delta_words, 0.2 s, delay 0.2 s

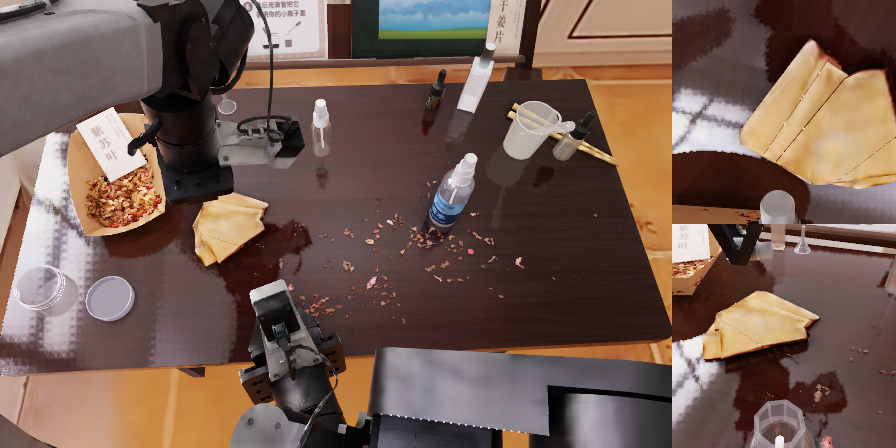R -61 522 141, -35 30 89, 93 0 37, 25. L -149 483 273, -12 99 7, 28 10 -95, 19. Camera 551, 1 91 42, 100 -2 0

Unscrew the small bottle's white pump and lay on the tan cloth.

R right 1 down 1 tipaway 0 open 39 L left 4 down 41 near 9 tipnear 7 tipleft 2 close 13
